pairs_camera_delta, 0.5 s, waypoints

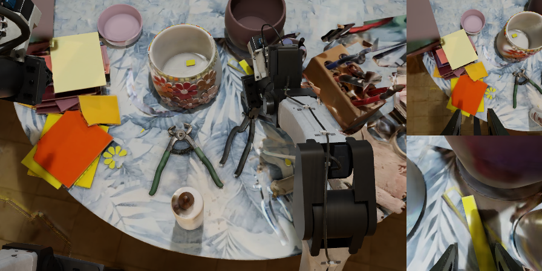R 124 -127 951, -19 -29 94, 96 -27 11, 47. L -265 -97 644, 12 -17 98, 97 21 -9, 32. Camera 870, 0 -33 -94

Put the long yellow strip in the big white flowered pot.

R: position x=+3 y=+0 z=+2 rotation rx=-0.4 ry=+0.3 rz=+0.1 grip=-6 | L: position x=+0 y=+0 z=+0 rotation rx=+0.1 ry=+0.0 rz=+0.0 grip=+1
